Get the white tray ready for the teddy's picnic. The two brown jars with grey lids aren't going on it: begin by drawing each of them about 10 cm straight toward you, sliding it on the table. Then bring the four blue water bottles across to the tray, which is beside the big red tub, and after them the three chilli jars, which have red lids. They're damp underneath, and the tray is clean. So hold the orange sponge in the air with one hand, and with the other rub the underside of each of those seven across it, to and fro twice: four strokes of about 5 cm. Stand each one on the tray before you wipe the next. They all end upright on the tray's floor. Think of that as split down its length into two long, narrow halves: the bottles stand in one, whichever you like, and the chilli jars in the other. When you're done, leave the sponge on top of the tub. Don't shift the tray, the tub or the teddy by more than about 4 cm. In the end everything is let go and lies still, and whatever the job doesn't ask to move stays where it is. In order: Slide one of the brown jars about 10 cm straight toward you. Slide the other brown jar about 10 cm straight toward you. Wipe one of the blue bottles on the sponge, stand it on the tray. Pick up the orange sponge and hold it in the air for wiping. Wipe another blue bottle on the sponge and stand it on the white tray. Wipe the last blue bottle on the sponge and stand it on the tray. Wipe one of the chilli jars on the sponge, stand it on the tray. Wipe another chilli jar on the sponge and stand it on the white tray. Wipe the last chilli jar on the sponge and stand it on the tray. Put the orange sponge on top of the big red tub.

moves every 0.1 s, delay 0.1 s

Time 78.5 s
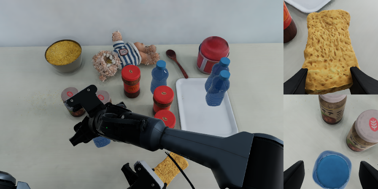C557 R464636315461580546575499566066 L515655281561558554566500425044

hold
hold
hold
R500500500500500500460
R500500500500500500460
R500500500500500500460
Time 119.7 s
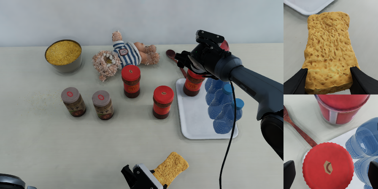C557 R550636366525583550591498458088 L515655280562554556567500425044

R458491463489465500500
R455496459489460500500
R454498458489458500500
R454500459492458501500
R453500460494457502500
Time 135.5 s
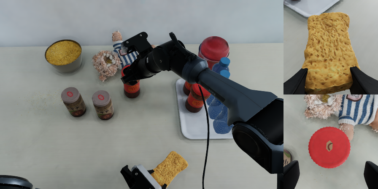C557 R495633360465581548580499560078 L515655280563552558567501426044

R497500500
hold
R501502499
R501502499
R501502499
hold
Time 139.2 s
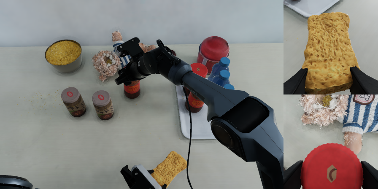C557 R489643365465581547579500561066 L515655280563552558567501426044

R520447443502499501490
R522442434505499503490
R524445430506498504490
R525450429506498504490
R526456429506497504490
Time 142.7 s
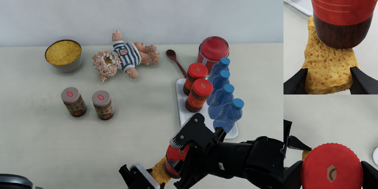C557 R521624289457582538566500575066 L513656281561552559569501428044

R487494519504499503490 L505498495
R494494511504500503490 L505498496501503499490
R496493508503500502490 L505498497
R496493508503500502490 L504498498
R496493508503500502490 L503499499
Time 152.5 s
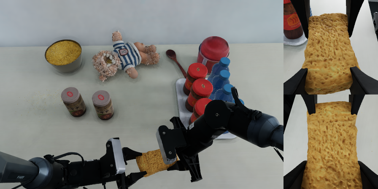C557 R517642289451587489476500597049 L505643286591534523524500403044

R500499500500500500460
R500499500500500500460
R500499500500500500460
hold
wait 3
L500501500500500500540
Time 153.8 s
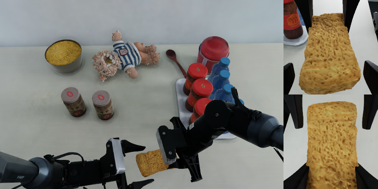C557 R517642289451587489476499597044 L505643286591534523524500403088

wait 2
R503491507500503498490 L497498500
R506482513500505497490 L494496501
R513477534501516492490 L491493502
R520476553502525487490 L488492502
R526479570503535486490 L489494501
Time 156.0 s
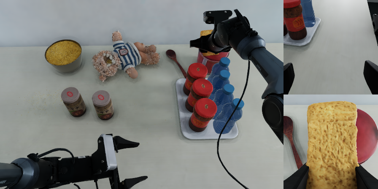C557 R563632388513581558599492490045 L501639287591534523524500403089

R521514520508515505490
R511513514506507502490
R505506509504502501490
R503504506
R503503504
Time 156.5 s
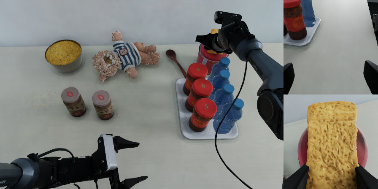C557 R570637394519578560596499471045 L501639287591534523524500403089

R503503504
R503502503
R503502503
R502502503
R502502501
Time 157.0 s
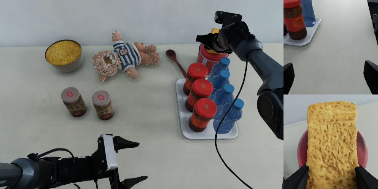C557 R570637394519577561596500471045 L501639287591534523524500403089

R501502500
hold
hold
hold
R500501500500500499540
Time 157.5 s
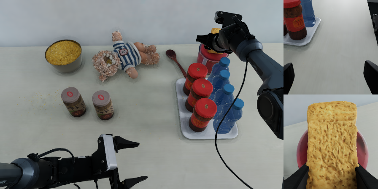C557 R570637395519577562596500471045 L501639287591534523524500403089

R500501500500500500540
R500501499500500500539
R499499500500500500520
R497488494501500500505
R495477487
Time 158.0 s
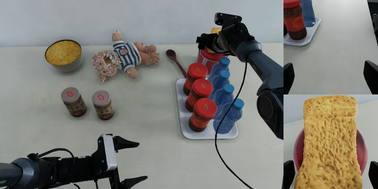C557 R571638394519577561596499471089 L501639287591534523524500403089

R490462474
R486449465
R483446458
R484448455
R487459461
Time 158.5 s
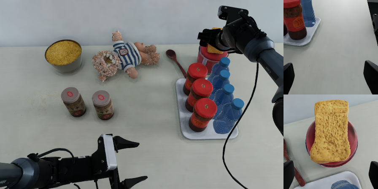C557 R567624383519576562596500471090 L501639287591534523524500403089

R490468467
R494481479
R497491488
R499496494
R499497495
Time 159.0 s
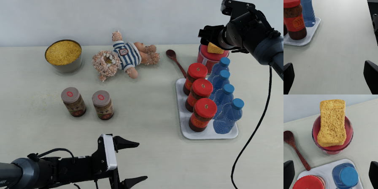C557 R564614374519576562596500471090 L501639287591534523524500403089

R499496495
R499496496
R499496497
R499496498
R499497499
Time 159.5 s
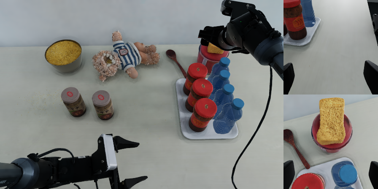C557 R564614373519576562596499471090 L501639287591534523524500403089

hold
hold
hold
hold
hold
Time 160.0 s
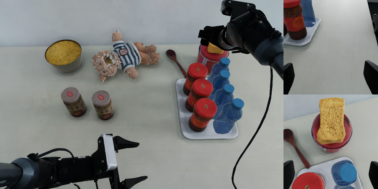C557 R564614373519576562596499471090 L501639287591534523524500403089

hold
hold
hold
hold
hold
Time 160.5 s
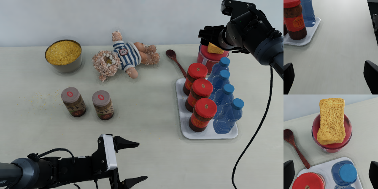C557 R564613373519576562596499471090 L501639287591534523524500403089

hold
hold
hold
hold
hold
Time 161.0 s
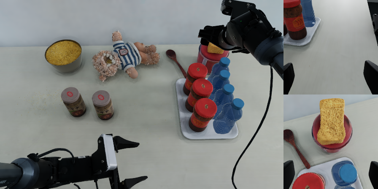C557 R564613373519576562596499471090 L501639287591534523524500403089

done
